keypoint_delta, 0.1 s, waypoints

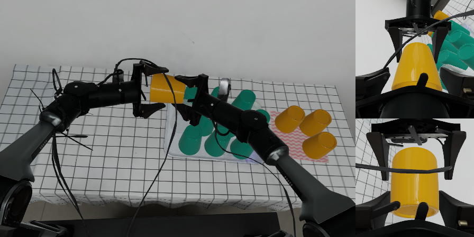R 46 566 373, -73 32 61, 7 -85 52, 72. L -2 560 376, 90 27 35, -4 84 -53, 98. Camera 838, 7 89 45, 100 -8 0

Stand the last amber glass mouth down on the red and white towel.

R500499499504465523499534480 L501495498502500495502491497
